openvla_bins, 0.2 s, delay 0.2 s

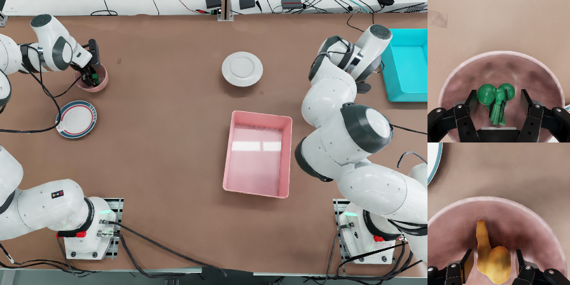R 535 -229 1127, 5 34 94, -99 -13 10, 56. L -544 -290 1170, 6 31 95, 26 91 -32, 70. Camera 1046, -2 -32 -95

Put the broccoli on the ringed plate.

128 128 128 127 128 128 155 129 128 128 128 128 127 198
